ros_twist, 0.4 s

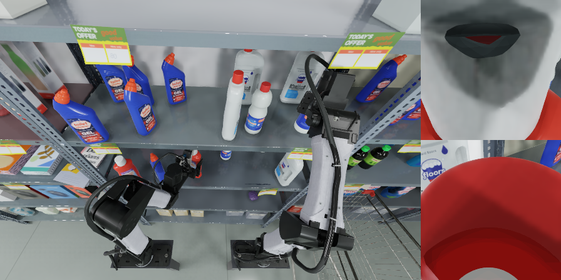R 382 -377 539, 76 -50 -42, -55 -84 0, 59. L 385 54 196, 90 -39 -20, -41 -91 -2, 76. Camera -70 -11 898, 63 -2 -78, 0 -100 2

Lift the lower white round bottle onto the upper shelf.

right_twist: {linear: {x: 0.007, y: -0.002, z: -0.048}, angular: {x: -0.01, y: -0.01, z: -0.01}}
right_gripper: {position: 0.018}
left_twist: {linear: {x: 0.000, y: -0.001, z: -0.052}, angular: {x: -0.01, y: 0.01, z: 0.02}}
left_gripper: {position: 0.036}
